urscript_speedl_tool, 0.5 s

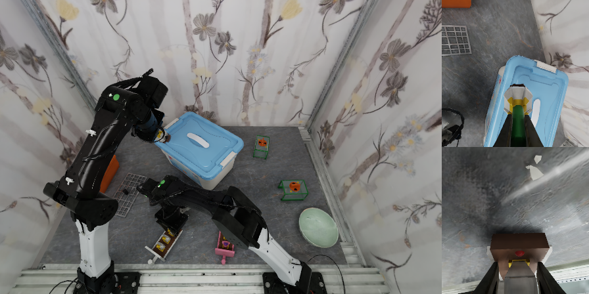R -181 768 222, -13 94 -30, 87 -3 -49, 41. L -231 487 474, -16 84 52, 34 -45 83, 14. Camera 803, 0 77 63, 100 -1 0

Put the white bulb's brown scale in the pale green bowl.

speedl(in_tool([-0.020, 0.005, -0.088, 0.02, 0.01, -0.05]), a=5) # right
rq_move(141) # right
speedl(in_tool([0.000, 0.000, 0.000, 0.00, 0.00, 0.00]), a=5) # left
rq_move(255) # left
